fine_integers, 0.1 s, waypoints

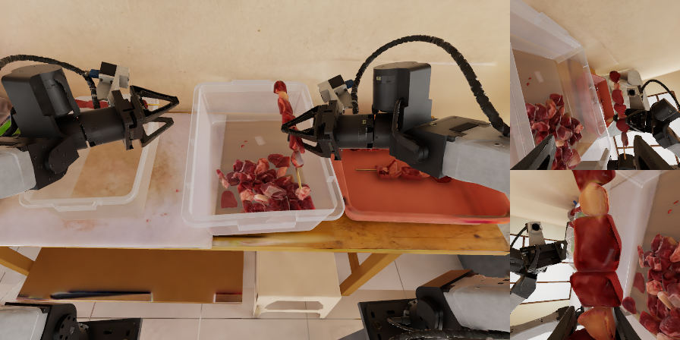R 297 -86 214, 37 86 -35, 15 -43 -89, 34. L 342 139 233, 48 -86 -19, -28 -35 89, 70. Camera -59 11 570, 61 -5 -79, -7 -100 2
29662,-8554,21386,-19570,931,-4756,3440,34183,13862,23338,18084,799,6772,6980

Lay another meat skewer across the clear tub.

31169,-4704,25881,-17489,1569,-4843,0,34129,11742,25804,16566,2360,5828,7036
